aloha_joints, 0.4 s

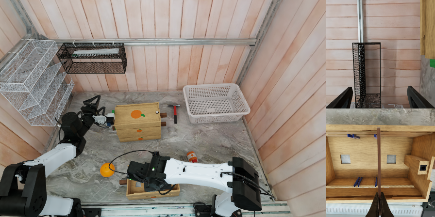R joints 75 89 69 -67 10 70, 101 -45 113, 17 1 -99, 7 -100 0, 3. L joints -4 82 40 42 17 90, 437 226 251, 93 -36 -1, 0 1 -100, 77. Camera -119 -62 882, 63 -1 -77, -2 -100 0
[-0.067, 1.424, 0.691, 0.741, 0.295, 1.576, 0.82, 1.304, 1.552, 1.198, -1.166, 0.166, 1.226, 0.03]

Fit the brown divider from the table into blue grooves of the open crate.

[-0.067, 1.424, 0.691, 0.741, 0.295, 1.576, 0.83, 1.302, 1.574, 1.219, -1.171, 0.159, 1.238, 0.00]
